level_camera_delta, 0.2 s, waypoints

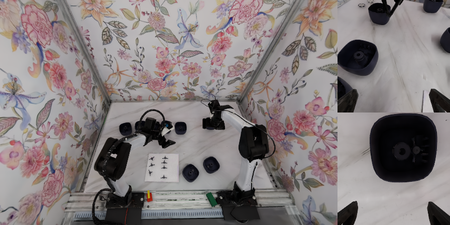R 298 828 547, 4 98 19, 100 -2 -9, 95. L 17 802 463, 82 52 23, 31 -6 -95, 96. Camera 910, 0 77 64, 100 0 0

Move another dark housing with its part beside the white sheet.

R517495529505496502501 L526492451511465489501
